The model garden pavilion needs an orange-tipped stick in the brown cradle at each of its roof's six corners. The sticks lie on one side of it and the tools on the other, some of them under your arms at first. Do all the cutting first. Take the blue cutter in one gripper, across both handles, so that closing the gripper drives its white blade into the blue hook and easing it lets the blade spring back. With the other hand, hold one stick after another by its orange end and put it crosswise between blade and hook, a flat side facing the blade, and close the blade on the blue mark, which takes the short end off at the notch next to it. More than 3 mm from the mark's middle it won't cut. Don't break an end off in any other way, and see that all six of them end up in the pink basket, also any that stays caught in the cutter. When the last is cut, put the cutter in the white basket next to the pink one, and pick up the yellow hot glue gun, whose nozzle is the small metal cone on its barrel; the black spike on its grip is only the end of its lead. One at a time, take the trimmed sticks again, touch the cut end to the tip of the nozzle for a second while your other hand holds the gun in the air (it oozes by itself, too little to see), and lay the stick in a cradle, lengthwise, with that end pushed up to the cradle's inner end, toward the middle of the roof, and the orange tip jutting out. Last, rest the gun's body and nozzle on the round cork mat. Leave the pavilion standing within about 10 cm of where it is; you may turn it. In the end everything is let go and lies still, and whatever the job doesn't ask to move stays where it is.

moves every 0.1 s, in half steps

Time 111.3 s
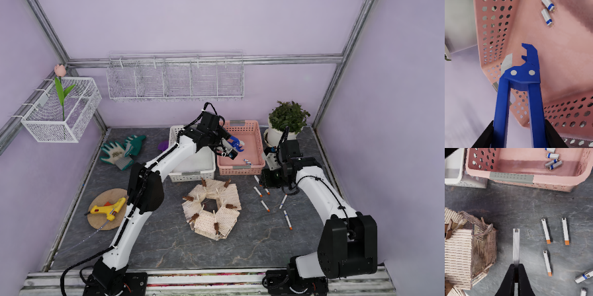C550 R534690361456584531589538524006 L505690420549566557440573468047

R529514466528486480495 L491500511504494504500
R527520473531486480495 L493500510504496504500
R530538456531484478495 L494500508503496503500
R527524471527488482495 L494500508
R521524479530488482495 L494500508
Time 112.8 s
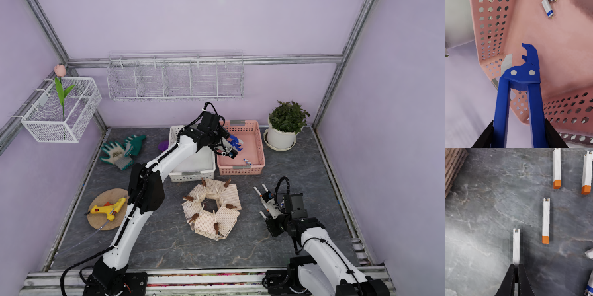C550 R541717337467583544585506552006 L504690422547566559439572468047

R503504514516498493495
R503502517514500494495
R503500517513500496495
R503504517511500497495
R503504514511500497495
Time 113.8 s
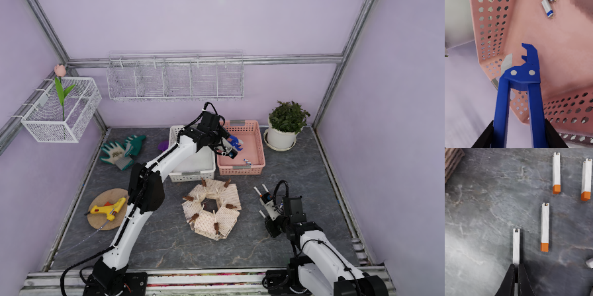C550 R541719339467581549584502554006 L504690422547566559439572468047

R504502501
R504502499
R504502499
R503504497
R503504497
R501504496497502500515 L492498500503502497500
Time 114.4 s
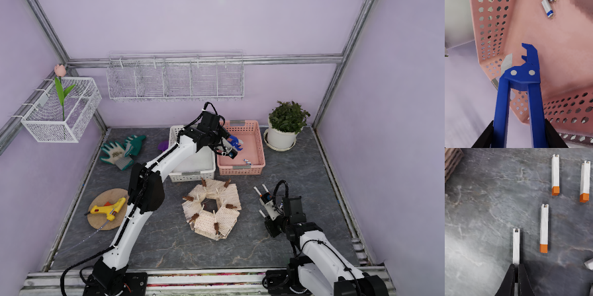C550 R541719340468580550584501553007 L504690422547566559439572468047

R501504496497502500515 L483498500503502494500
R501484496497500500512 L479492498504502493500
R499464493 L477460503509502489500
R506448492494502500500 L484430507513500487500
R511434497497506500500 L487434507513500490500
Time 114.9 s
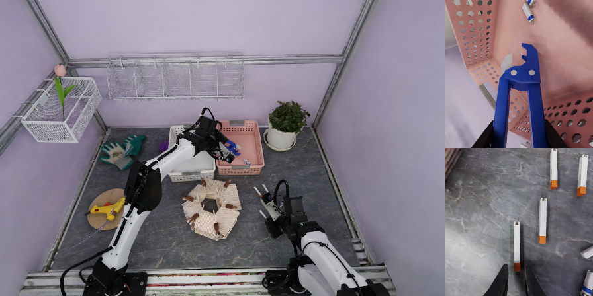C550 R542717338470582548585501552020 L501697421547567557439572466047

R535444496496520499500 L494438506511500492500
R558466485492532497500 L497440500510500493500
R571484478487540498506 L497440500510500493500
R567486479487536498506 L497440500510500493500
R554482486492530497500 L499444501510500493500
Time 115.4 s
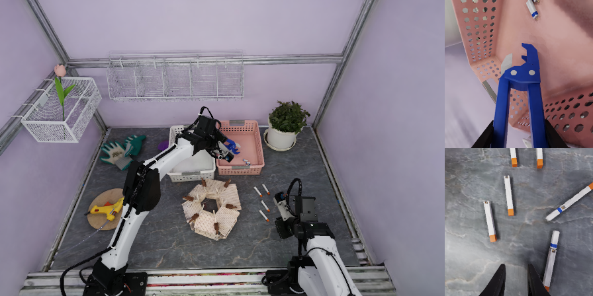C550 R552714334481586547593501536025 L501695421548566558439572467047

R544478493496524499500 L499456504509500494500
R537476500500520497500 L499478504
R532474504501516499500 L499504501
R527472510504512499500 L497518500
R524472513507510499500 L499518499
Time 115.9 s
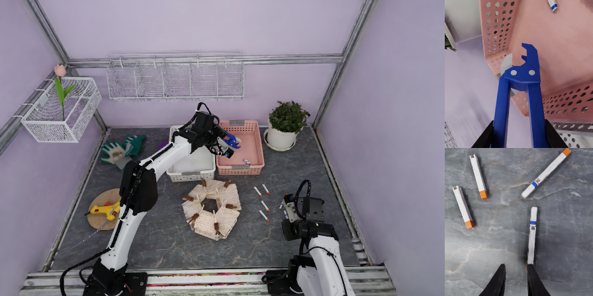C550 R560715330489590542598502521025 L501687422550561561442576471047

R517472514507506499500 L500518500
R517472514507504499500 L501516499
R517472514509506497500 L501516499
R520472514507506496500 L500514500
R515472516509504497500 L500516500
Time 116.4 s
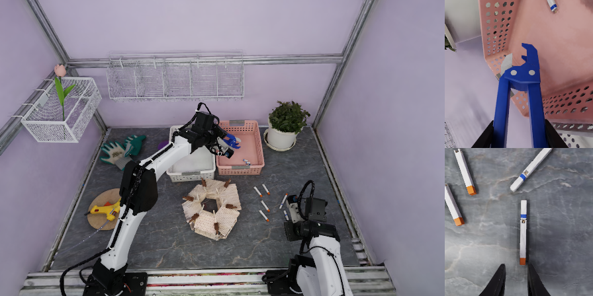C550 R562715329491591541599502516025 L501687422550562561442576471047

R513472518509502497500 L500514500
R508470520510500499500 L500514500
R507470521510498499500 L500514500
R507470521510498499500 L500514500
R505472523510498499500 L500512500
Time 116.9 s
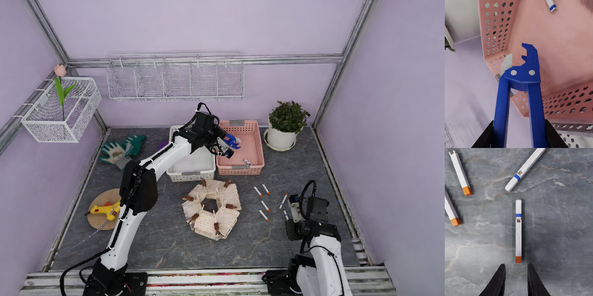C550 R564714329493591542599501514025 L501688422550562561442576471047

R501476518510498499500 L500512500
R500488511506498500500 L500508500
R497494506
R497494506
R499496504
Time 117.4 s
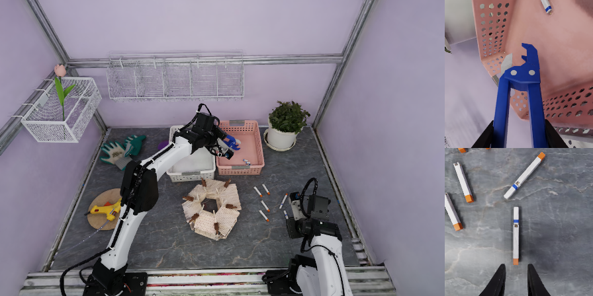C550 R564712330493590544599500515025 L501689421549563560441575470047

R499496504
R499498504
hold
hold
hold
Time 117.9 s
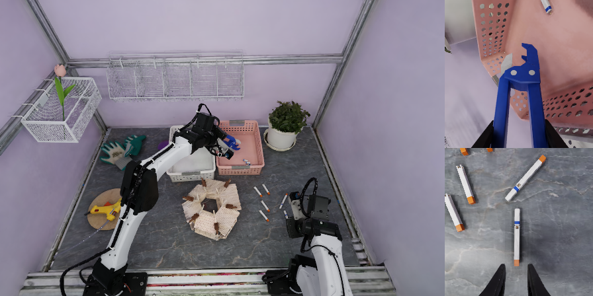C550 R564712331493589544599500515025 L501689421549563560441575470047

hold
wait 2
R499514496
R499530493
R500540492
R497552489
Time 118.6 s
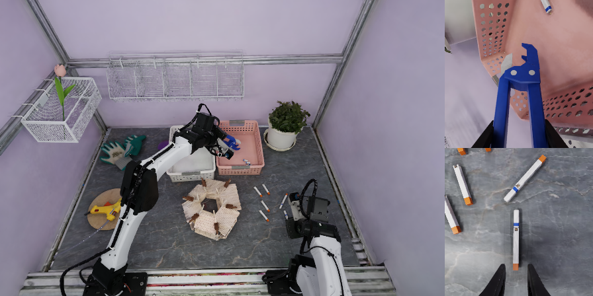C550 R564714331493589546599500515025 L501689421549563560441575470047

R499546493
R499540496
R499530496
R497522494
R497518491
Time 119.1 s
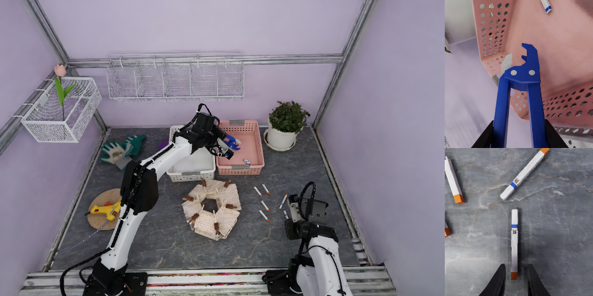C550 R564718332493588547599499515025 L501689421549563560441575470047

R497518489
R497520486
R496520484494500503500
R496516487
R499510493496500501475
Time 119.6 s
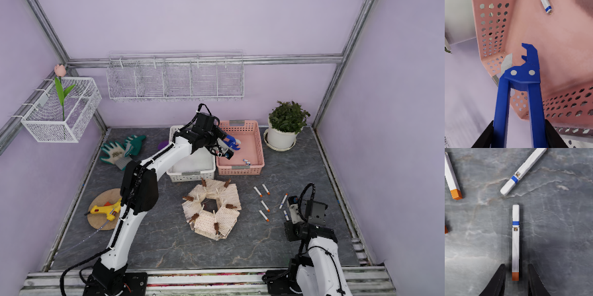C550 R564719331493589546599500515017 L501689421549563560441575470047

R499506496497500500475
R500504494497500500492
R500506494497500500495
R500504494497500500495
R500504494497500500495
R500484494
R500462494
R496438504497500503495
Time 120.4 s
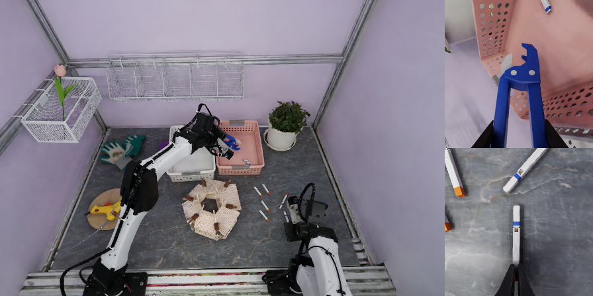C550 R563718330492590544599502515006 L501689421549563560441575470047

R493420521
R484420549500500508495
R474432562497500514495
R468440570494500520495
R474452556500502517495
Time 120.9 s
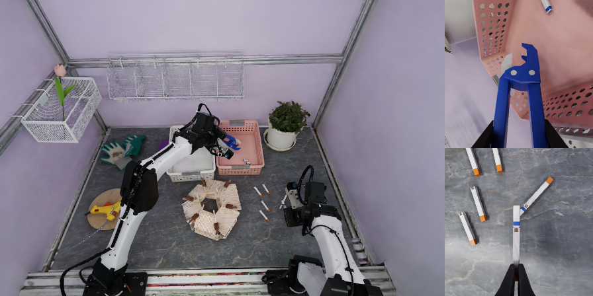C550 R560708338486591538598508518006 L501689421549563560441575470047

R470448561503504517495
R467442566504504518495
R460434582501502521495
R470444566503504520495
R464446563501504518495
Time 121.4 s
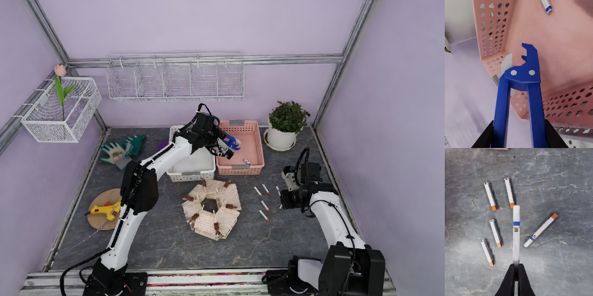C550 R556701350478590537597517517006 L501689421549563560441575470047

R461448563497506520495
R456440577496504521495
R466448562498506518495
R463450559497506520495
R459450558493506521495
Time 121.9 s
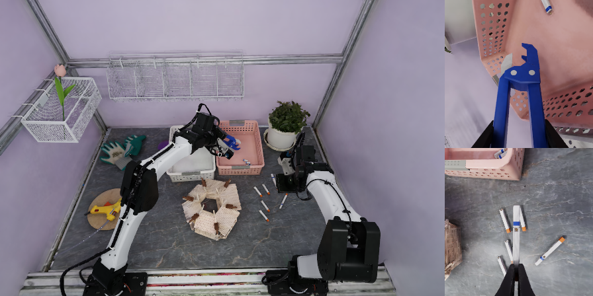C550 R551695361472590534596525514006 L501689421549563560441575470047

R451444573491506523495
R460452556496506518495
R460452551493508518495
R459452552489508520495
R453446572489508523495
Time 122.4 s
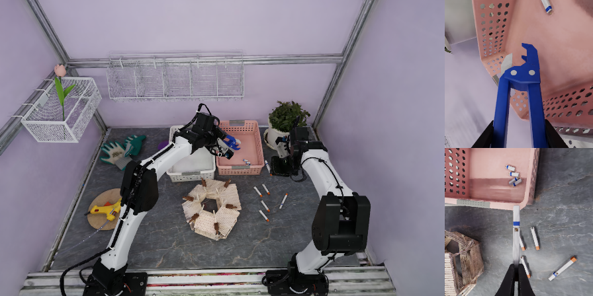C550 R545687375464588530593535509006 L501689421549563560441575470047

R460456553491506517495
R459458546489508517495
R454454548486508520495
R450446566486508520495
R457460548487506518495
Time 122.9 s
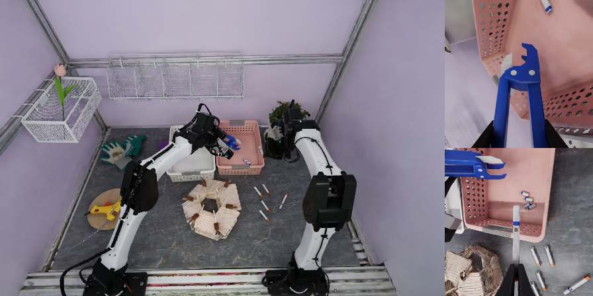C550 R539680390457586527590543504006 L501689421549563560441575470047

R450488532484506518495
R439514524479508521495
R432524531479506521495
R429534533481506521495
R438534528484506518495
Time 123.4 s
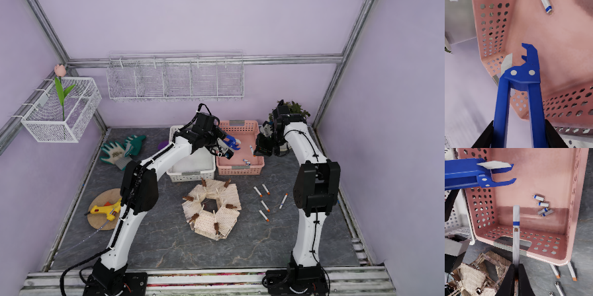C550 R530687395450585517586551495006 L501689421549563560441575470047

R443528525489508517495
R455514525496506513495
R463508528500504511495
R470506527503504509495
R474508525503502509495
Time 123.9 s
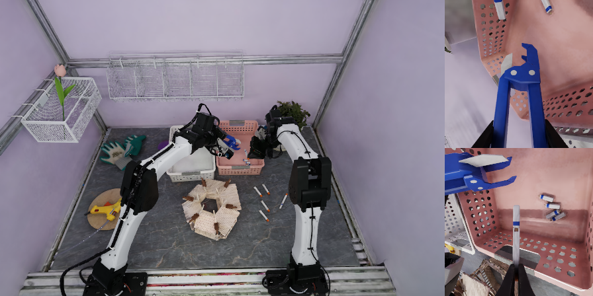C550 R525693397447584514583554489006 L501689421549563560441575470047

R476510524504502507495
R477506520503500506495
R479508515503500506495
R479512513
R480512514
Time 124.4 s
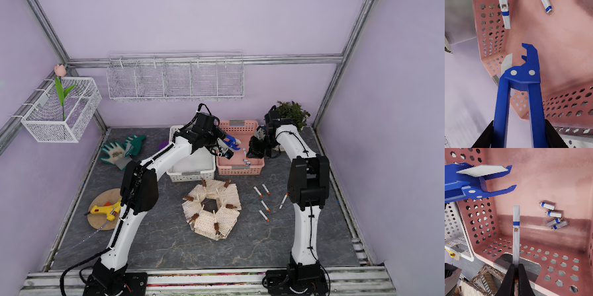C550 R524695399447583516583555490006 L501689421549563560441575470047

R480516511
R482514510
R483508506
R482504504
R482500504
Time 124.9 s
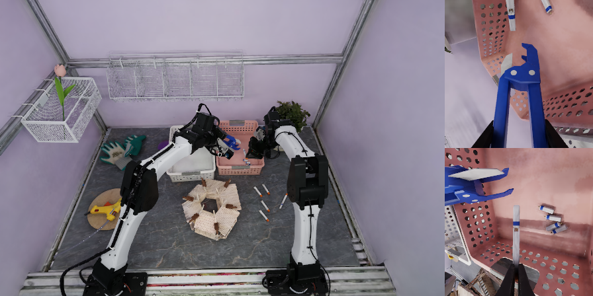C550 R524697400446583516583555490006 L501689421549563560441575470047

R483500503
R483500503
R484500504
R490500504
R496498504
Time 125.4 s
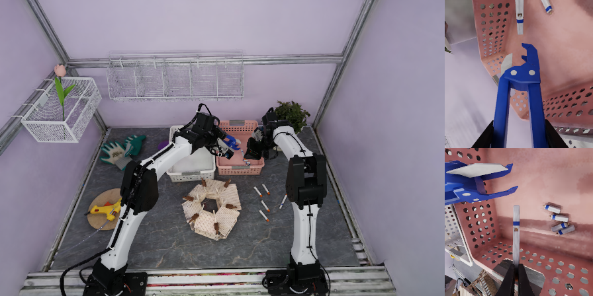C550 R522698400445582515582557489006 L501689421549563560441575470047

R499494504
R500492506
R501492504
R501492504
R501494501
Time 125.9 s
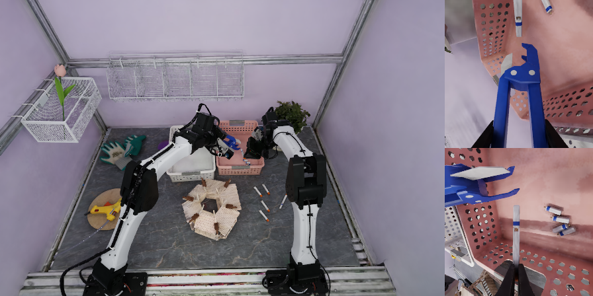C550 R522697401445582515581557489006 L501689421549563560441575470047

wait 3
R501500501 L507502493497504497500
L511502486496508496500
L516504479492512494500
L517506475490514493500
L519508470489516494500
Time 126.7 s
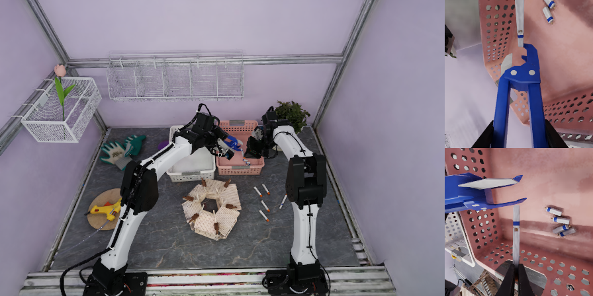C550 R522697401445582516581557490006 L503689420554562557442576471047

L517510469487514496500
L513510470487512496500
L513512470486512497500
L512512469486512497500
L510512470487510498500
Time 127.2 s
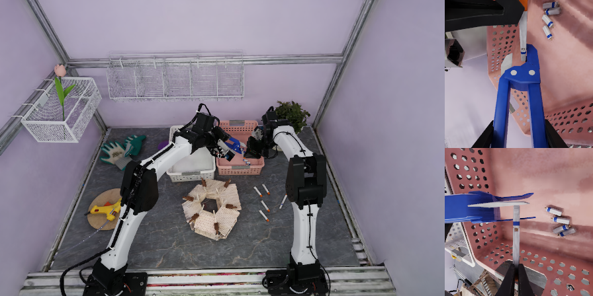C550 R522697401445582516581557490006 L505689417560562551443577472047

L510512473487510498500
L509512475487510498500
L506512477490508499500
L504512482492506500500
L503514483493504501500
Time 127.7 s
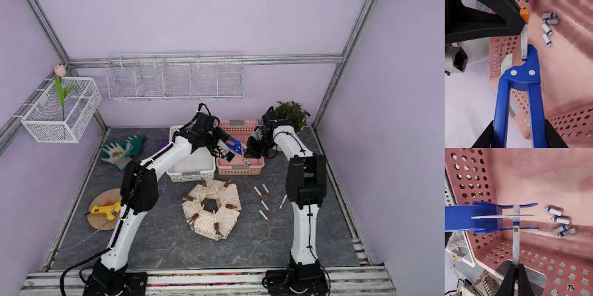C550 R522697401445582516581557490006 L506689415562563548444577471047

L503514483493504501500
L503514483493504501500
L502514484493504501500
L500512486493504501500
L500512489493502501500
L499508493
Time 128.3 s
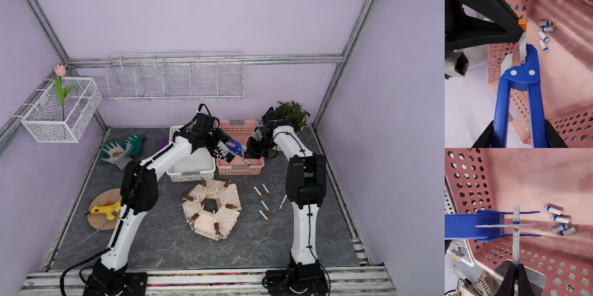C550 R522697400445582515581557489006 L507690413563564544443577470047

L496506499
L496504501
L497502503
hold
L497498503
L497498503
L497498503
L499500504
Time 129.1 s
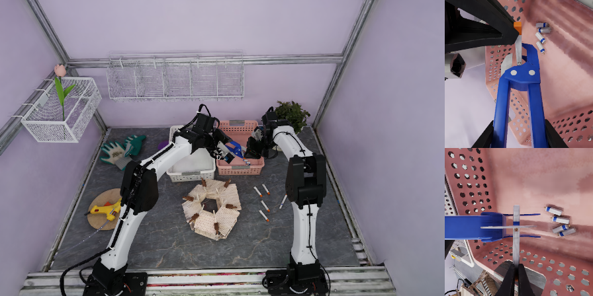C550 R522697401445582515582557489006 L506690413562565544443576469047

hold
hold
hold
hold
hold
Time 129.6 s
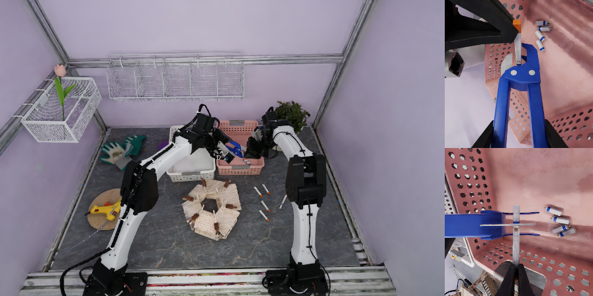C550 R522697401445582515581557490006 L506691413562565544443576469047

L500498500501500499482
L500498500501500499482
L500498500501500499489
hold
L500494500
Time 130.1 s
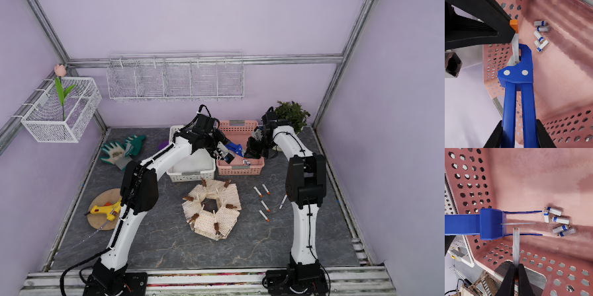C550 R522697401445582515581557490006 L506691413562565544443576469031

L501492501
L501490501501502499516
L503490500501502499516
L503492500501502499508
L503492500
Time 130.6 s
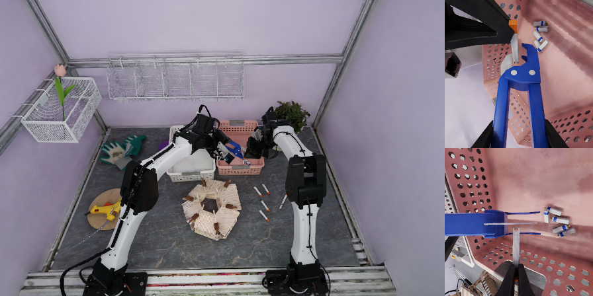C550 R522697401445582515581557490006 L506692413562565544443576469048

L503492500
L503492500
L503492500
L503492500
L503492500
L503494500
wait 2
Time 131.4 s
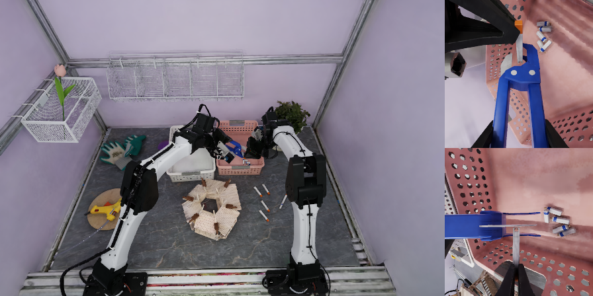C550 R522697401445582515581557490006 L506690413562564544443576470048

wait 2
L493500510504494504500
L486498520508488506500
R504480499 L481498527510486507500
R510460496 L480496531513484507500
R503450469507490496495 L483494528513486507500
R491450439513478493495 L484494527511486506500
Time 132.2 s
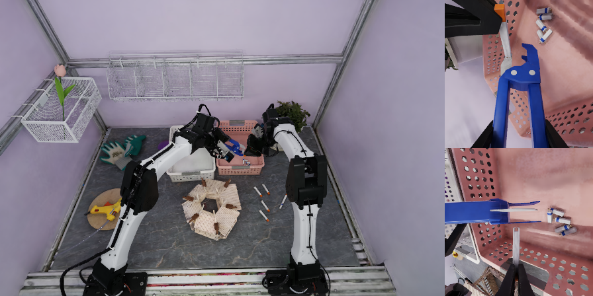C550 R522693400445582517582557493006 L505690416558565549442576470048

R494458411516472490495 L484494524511488506500
R498460404518468487495 L486494523510488504500
R496470411520468486495 L489494520510490504500
R503480415521470485495 L489494520508490503500
R513490414521470485495 L487494518508490503500
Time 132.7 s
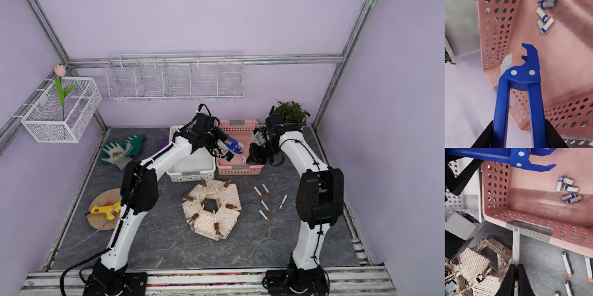C550 R523686382447583516585551513006 L503690418555564553441575470048

R519492411523470486495 L487494518508490503500
R529502418524472485495 L487494518508488503500
R537512424526476483495 L487494518508488506500
R546524430526478483495 L487496518507490504500
R534522455518484487495 L489496517507490504500
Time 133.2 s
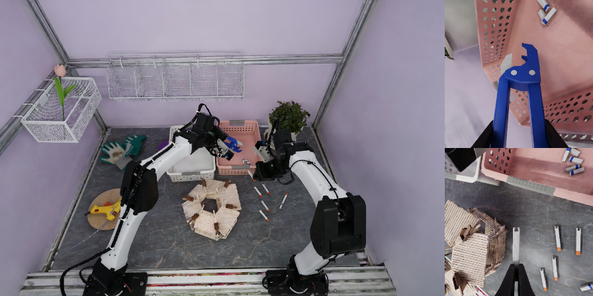C550 R529687365451585519585541532006 L502690419553564556441575470048

R541526462518486487495 L491496514506492503500
R544534462520488486495 L493496513506494503500
R556546445520488483495 L493496513504494501500
R543532458517490486495 L493498510504494501500
R541532465517490486495 L494500508504496501500
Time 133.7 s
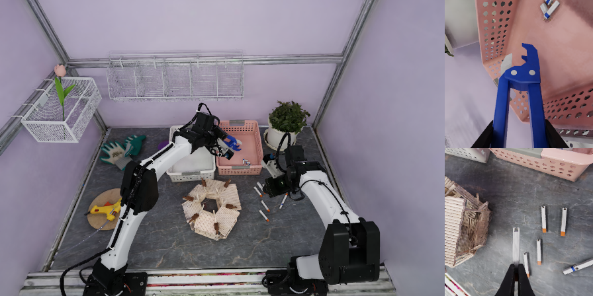C550 R537692355456586526586531542006 L502689420551563558441575470048

R544540465517490483495 L497502506
R553554451516492482495 L497504503
R541542459513494485495 L500504500
R538542465514492483495 L499506499
R540550466514492483495 L500508497
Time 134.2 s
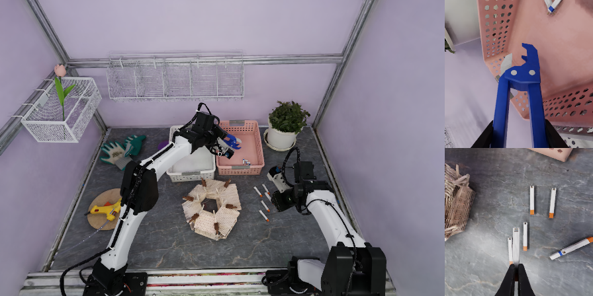C550 R546700347463587532586519547006 L501688421550562560442576471048

R547564457513494482495 L499508496
R536552465510494485495 L499508496
R533546471511492483495 L500506497
R530544476510494485495
R531546472507496484495 L500496500
